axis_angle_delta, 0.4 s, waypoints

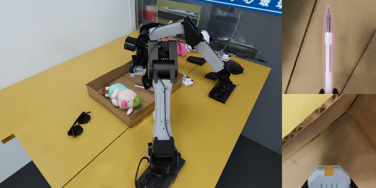R 481 -141 49, 28 -20 -94, -65 -76 -3, 44. L 314 -5 56, 20 6 -98, 34 -94 1, 10. Camera -134 586 651, 48 -58 -66, -77 -64 1

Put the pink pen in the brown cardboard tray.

right position: -0.2 -1.0 -2.2; rotation: -0.99 0.00 -0.15 2.9; gripper: 3.7
left position: 0.0 0.0 -3.0; rotation: 0.51 0.78 0.36 1.4; gripper: 0.3
